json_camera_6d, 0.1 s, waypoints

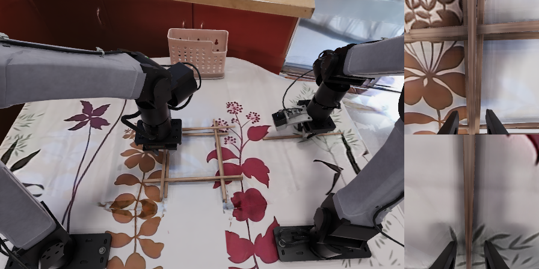R 299 -5 659, -1 58 82, -11 -81 58, 32. L -98 41 574, -1 57 82, 100 -3 3, 32. Camera 545, 2 -58 -82
{"right": {"position": [0.299, -0.005, 0.659], "rotation": [-0.994, 0.080, -0.071, -0.106, -0.811, 0.575], "gripper": 0.032}, "left": {"position": [-0.098, 0.041, 0.574], "rotation": [-0.041, -0.821, 0.570, 0.999, -0.026, 0.034], "gripper": 0.032}}

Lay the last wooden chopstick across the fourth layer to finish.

{"right": {"position": [0.297, 0.000, 0.661], "rotation": [-0.993, 0.087, -0.077, -0.115, -0.808, 0.577], "gripper": 0.029}, "left": {"position": [-0.098, 0.038, 0.572], "rotation": [-0.046, -0.819, 0.572, 0.999, -0.021, 0.050], "gripper": 0.033}}
